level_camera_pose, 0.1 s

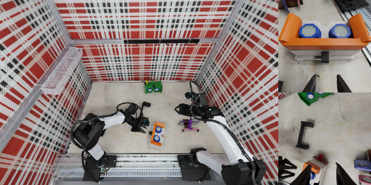R 269 677 397, -35 78 51, 92 40 2, 39. L 39 807 308, 72 65 -24, -30 -1 -95, 36. Camera 885, 0 77 63, 100 0 0
R567669349465578551592540502039 L510702327572565476470499405036

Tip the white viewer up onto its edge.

R567669349465579551592540502039 L511703327572566477470499405036
